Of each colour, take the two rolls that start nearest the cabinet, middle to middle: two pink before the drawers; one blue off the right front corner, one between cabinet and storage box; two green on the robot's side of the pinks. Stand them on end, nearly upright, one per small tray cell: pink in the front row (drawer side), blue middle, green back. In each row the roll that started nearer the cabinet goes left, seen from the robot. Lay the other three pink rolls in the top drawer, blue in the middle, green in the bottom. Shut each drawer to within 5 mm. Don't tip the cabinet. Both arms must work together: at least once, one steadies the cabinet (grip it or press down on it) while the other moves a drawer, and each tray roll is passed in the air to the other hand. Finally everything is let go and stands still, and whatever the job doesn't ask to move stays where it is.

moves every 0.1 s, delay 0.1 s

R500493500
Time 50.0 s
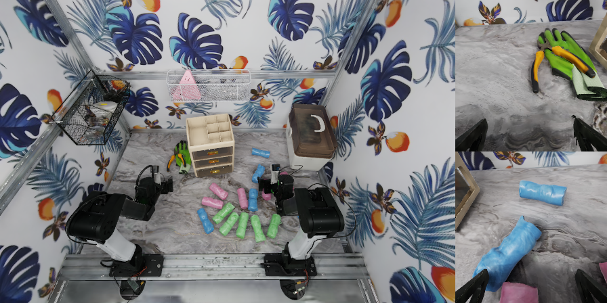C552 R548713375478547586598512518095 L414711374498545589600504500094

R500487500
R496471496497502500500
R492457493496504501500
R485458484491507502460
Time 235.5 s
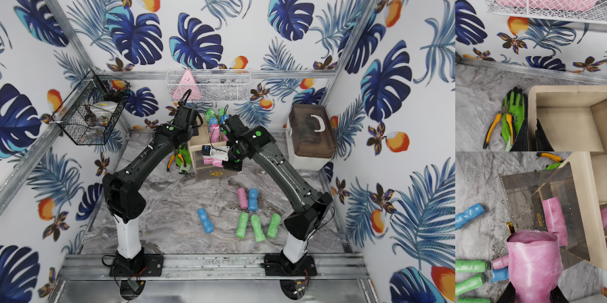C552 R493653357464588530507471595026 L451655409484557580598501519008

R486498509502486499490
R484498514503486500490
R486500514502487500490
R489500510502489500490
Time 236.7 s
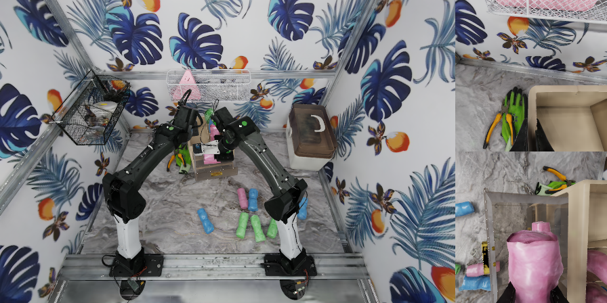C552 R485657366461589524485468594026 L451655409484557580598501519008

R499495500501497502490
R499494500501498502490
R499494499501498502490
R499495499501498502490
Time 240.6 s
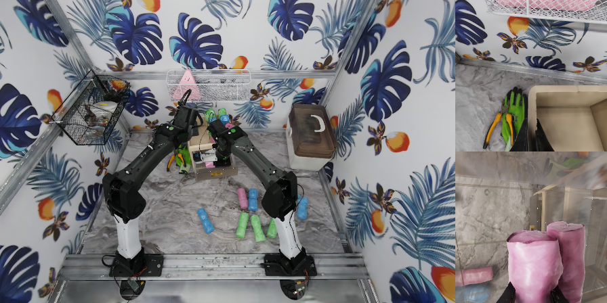C552 R484676373470592525483469593026 L451655409484557580598501519008

R500485509510501501518
R501489505507501500515
R504491502505501500500
R505492501504501499500
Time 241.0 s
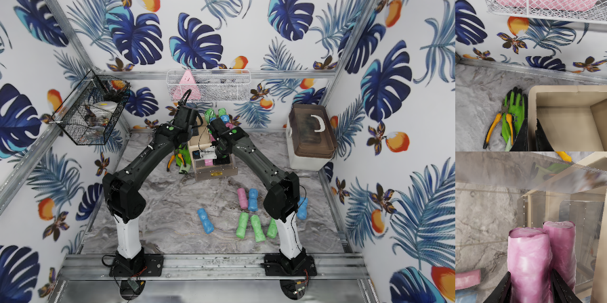C552 R483675375468590530484463592042 L451655409484557580598501519008

R505493499503501499500
R505488496503501499500
R505482494504501499500
R509469489505502499500
R512456484506503500500
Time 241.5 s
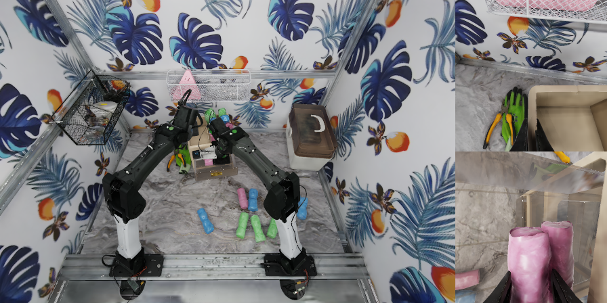C552 R484674375468590531484463591042 L451655409484557580598501519008

R525448482506508501500
R537447482504514502500
R548458484501519503500
R551469487499522503500
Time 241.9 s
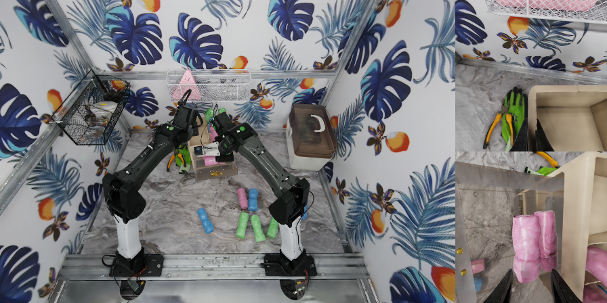C552 R490658371467586538491457590042 L451655409484557580598501519008

R547481490498521502500
R545492486497523502500
R544497483496525503500
R534498486497521502500
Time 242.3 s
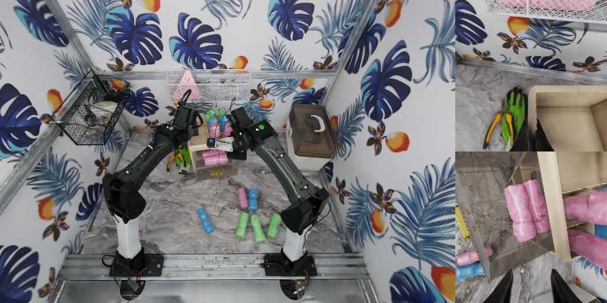C552 R504653367472586542511459591042 L451655409484557580598501519008

R532495487499523504500
R532498484499525505500
R535506480497528506500
R536504480498530508500
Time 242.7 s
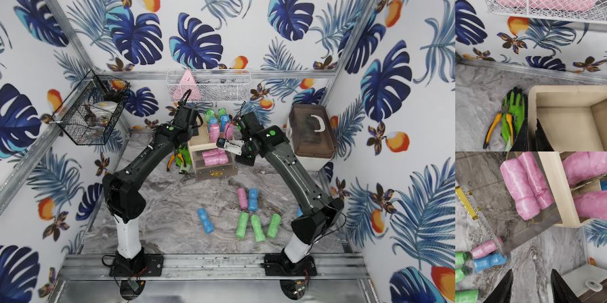C552 R514654361478587545534464587042 L451655409484557580598501519008

R532505481499531509500
R528509480499531510500
R525513480498531510500
R523516481497531510500
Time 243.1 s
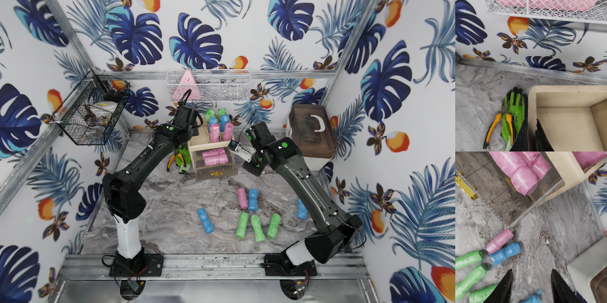C552 R521657353482587546556471578042 L451655409484557580598501519008

R521520482497531511500
R519523481496531511500
R516528480494530511500
R512530481494530511500
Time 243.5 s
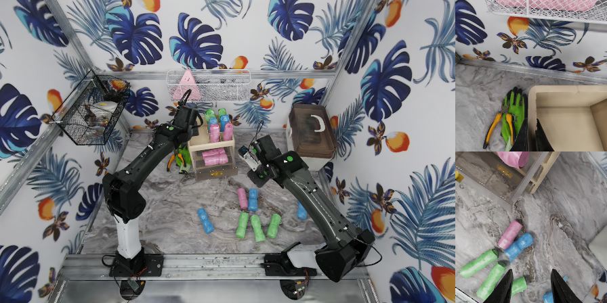C552 R527664346485589544577482562042 L451655409484557580598501519008

R507536484492528511500
R503539485491527511500
R500530491494521509500
R495531494494518508500
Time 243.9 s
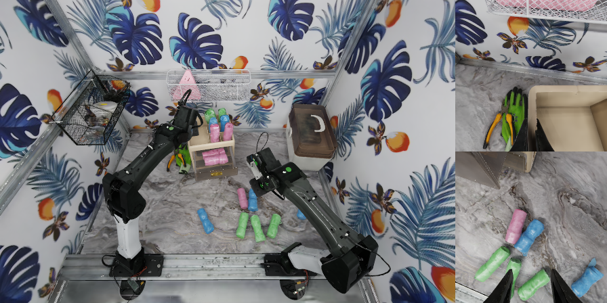C552 R529677340488592537591495542042 L451655409484557580598501519008

R490532496494517508500
R489535496493516508500
R488536500492514507500
R487534503492513505500
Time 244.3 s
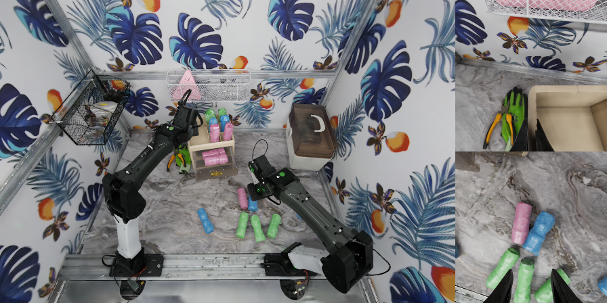C552 R526686338486594531595505530042 L451655409484557580598501519008

R487530505493511504500
R489525504495509503500
R492521502496508503500
R495518501497506502500
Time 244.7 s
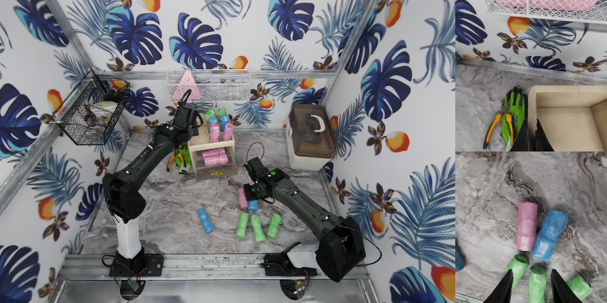C552 R522693340484595526597510521042 L451655409484557580598501519008

R496516500497505501500
R497515499497504500500
R497515499497504499500
R498516498497504499500
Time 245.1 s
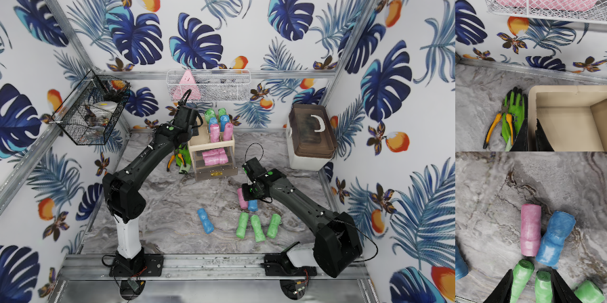C552 R521696341482595525597513518042 L451655409484557580598501519008

R498517498497504499500
R500515497497504499500
R500511497498503498500
R501509497498502498500
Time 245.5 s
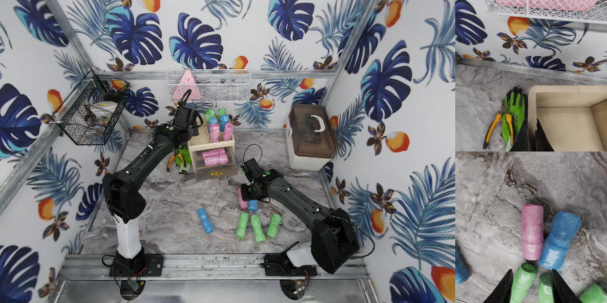C552 R520698341482595524598515515042 L451655409484557580598501519008

R502508497498501498500
R503508497498502498500
R503507497499502498500
R504507497499502497500
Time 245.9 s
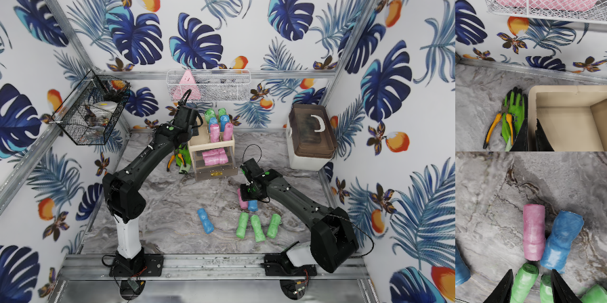C552 R519699341482595523598515515042 L451655409484557580598501519008

R504507497499502497500
R504507497499502497500
R504507497499501497500
R504507497499501497500
R503507497499501497500
R503507497
R503507497
R504506497
R504506497
R504505498
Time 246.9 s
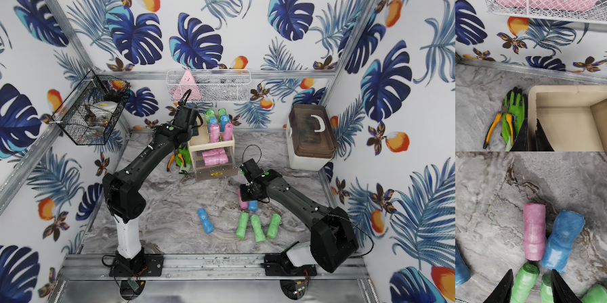C552 R519699341482596523598515515042 L451655409484557580598501519008

R504505499
R504505499
R504504499
R504504499
R504504499
R504504499
R504504499
R504504499
R503503499
R502502499
hold
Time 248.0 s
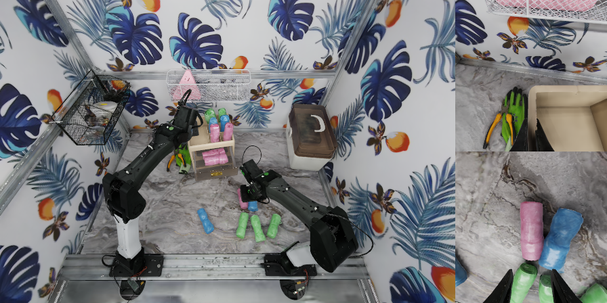C552 R520700341484596523598513514042 L451655409484557580598501519008

hold
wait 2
R498506502
R497511504
R494523507
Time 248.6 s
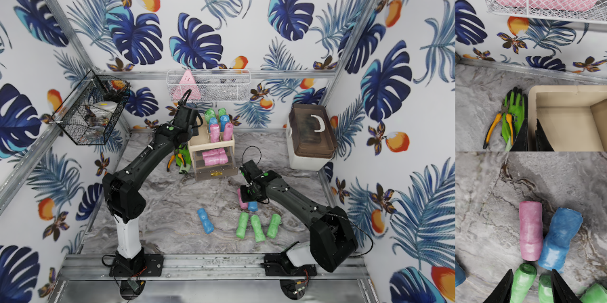C552 R520702341484596522598513514042 L451655409484557580598501519008

R492530511500499501500
R491530512
R491526513502499502500
R491519513503499503500
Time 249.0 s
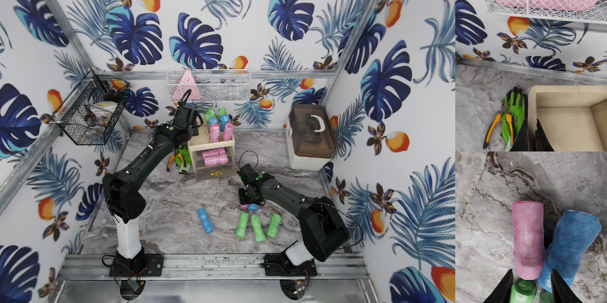C552 R519712342486597520598511514042 L451655409484557580598501519008

R491516512503499503500
R493514509503499502500
R494513506
R495511504
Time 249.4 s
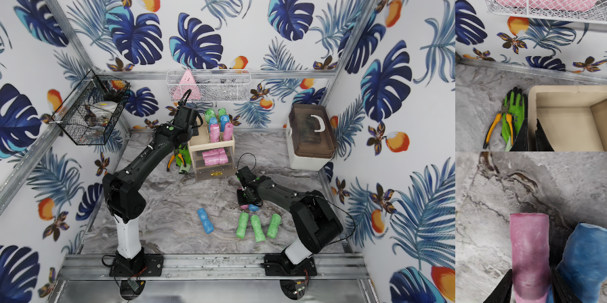C552 R517718344485596521598512514042 L451655409484557580598501519008

R495511504
R497509504
R497507503
R498503502500500501460
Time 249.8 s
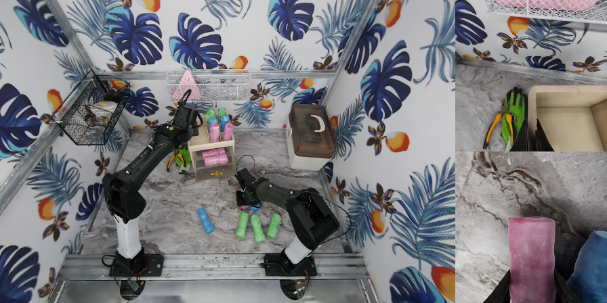C552 R516720345484596522598513515042 L451655409484557580598501519008

R498503502500500501460
R499503501500500501470
R499502501500500501472
R499503501500500501473
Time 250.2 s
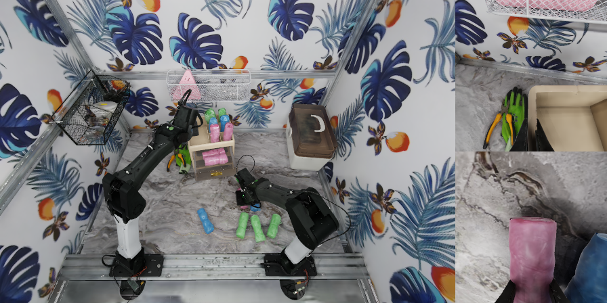C552 R516721345484596523598513515028 L451655409484557580598501519008

R499502501500500501473
R500496500
R501489499
R504474493500498500490
R507458487501496500490
R510447475504490501490
R511445466508484501490
R512448457509478499490
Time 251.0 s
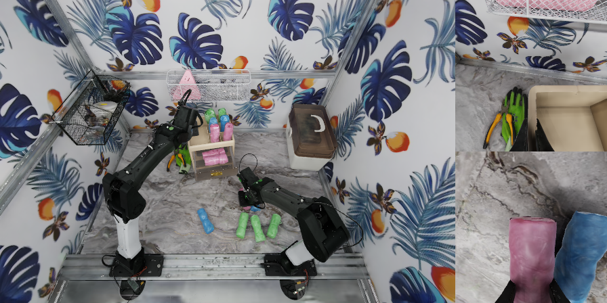C552 R519708339482595525597513521028 L451655409484557580598501519008

R515457449507474496490
R511457456506472494490
R507454464507472493490
R497448481508472493490
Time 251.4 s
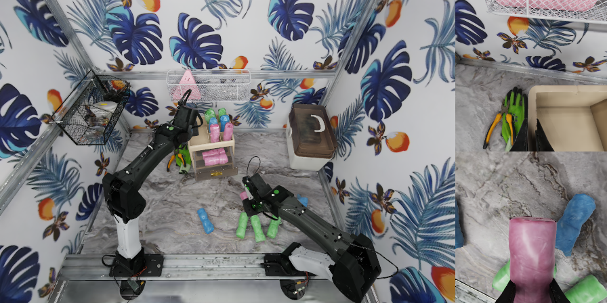C552 R521694325477593528589508545028 L451655409484557580598501519008

R488440495510472494490
R482441509511473494490
R479448515510472493490
R478456521510472492490
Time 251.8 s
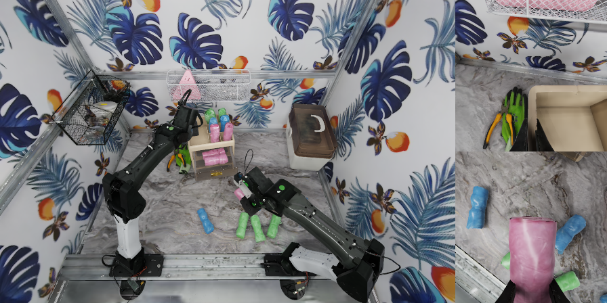C552 R515676327473591531574499567028 L451655409484557580598501519008

R477459524510471492490
R476460527511471492490
R475462529511471493490
R477466530510471493490
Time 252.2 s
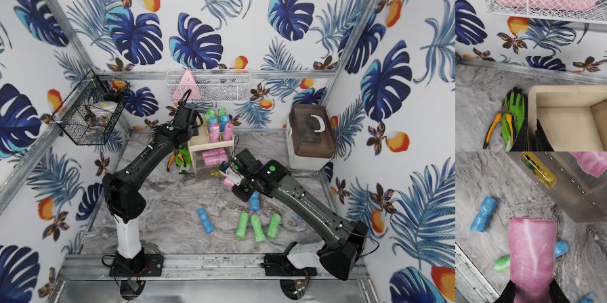C552 R506665337472591532554487583028 L451655409484557580598501519008

R478470530510472493490
R485477521508478494490
R485480521507478494490
R484479524507477494490
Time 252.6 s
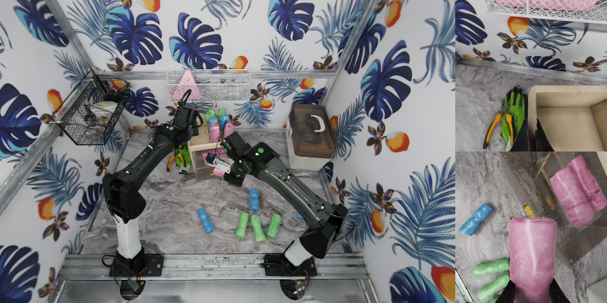C552 R499659345472590533532477592028 L451655409484557580598501519008

R486481522506480496490
R485485524505479495490
R487488521504479495490
R486487522504480496490
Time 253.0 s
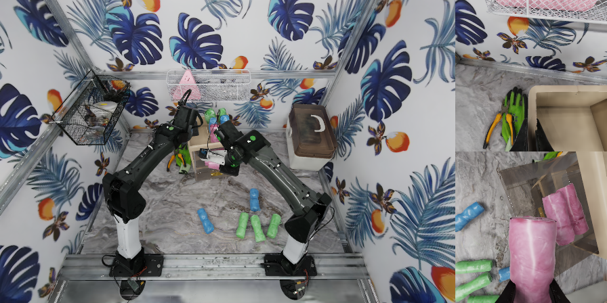C552 R493655355472590533514470594028 L451655409484557580598501519008

R490494518504482496490
R493497513503483496490
R494498511502485497490
R494497511502487499490
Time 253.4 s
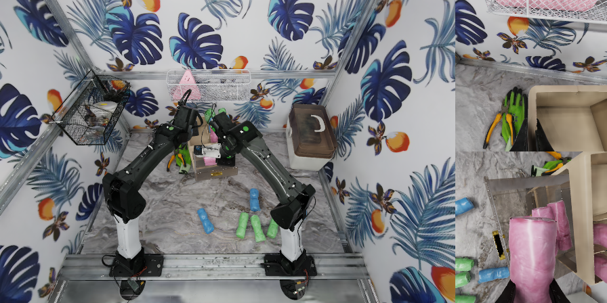C552 R490655362472590532498466594028 L451655409484557580598501519008

R495497509501489500490
R497497506501491500490
R497496505501492501490
R497498505501492501490
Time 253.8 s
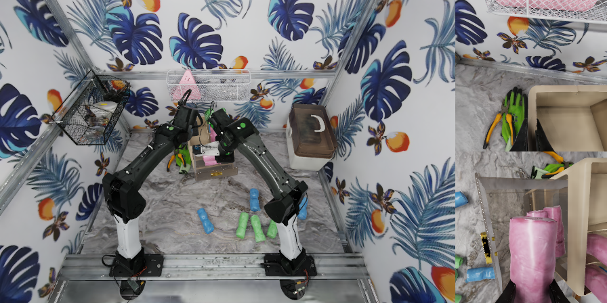C552 R489656365472591532490465593028 L451655409484557580598501519008

R496498506501492501490
R496499506501493501490
R497497504500494502490
R498496501500496502490
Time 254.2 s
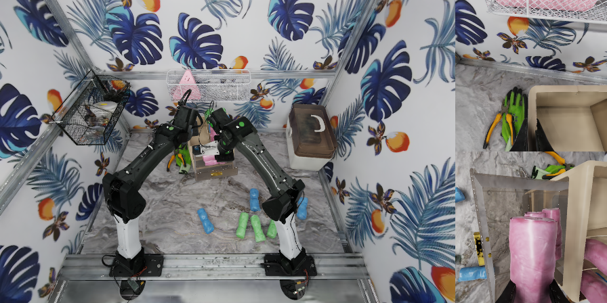C552 R488657366472591531485464592027 L451655409484557580598501519008

R498494501500497503490
R499494500500497503490
R498495500500497503490
R498495500500497503490
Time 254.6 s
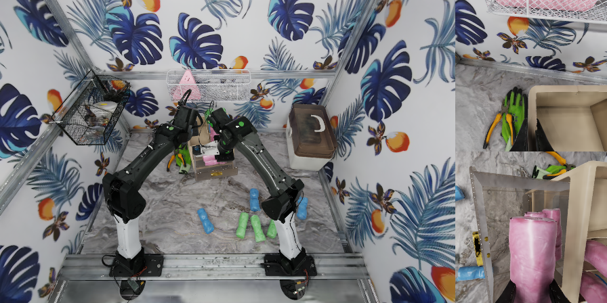C552 R488657367472591531484464592027 L451655409484557580598501519008

R498495500500498503490
R498495500500498503490
R498495500500498503490
R498495500500498503490
R498495500500498503490
R498495500500498503490
R499495500500498503490
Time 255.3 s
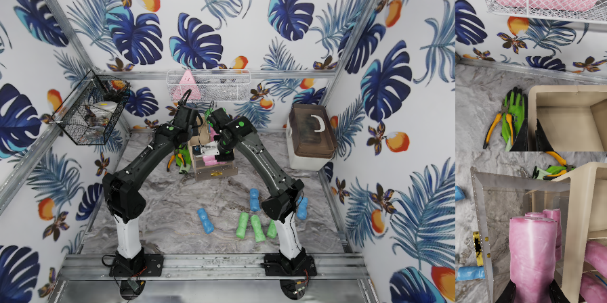C552 R488657366471591530484464592027 L451655409484557580598501519008

R499495500
R499496500
R499496500
R499496500
